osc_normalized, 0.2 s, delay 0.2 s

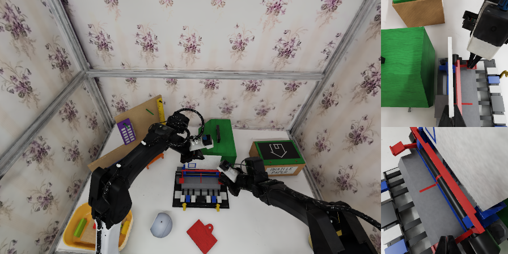R 349 -98 98, 38 70 -60, 88 -47 1, 0. L 392 -5 207, 5 -71 -71, -100 -2 -6, 3. Camera -55 17 851, 69 4 -72, 5 -100 -1

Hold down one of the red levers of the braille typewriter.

[0.000, 0.000, 0.000, 0.000, -0.005, 0.000, 1.00, 0.001, 0.006, -0.038, -0.020, 0.015, -0.002, 1.00]
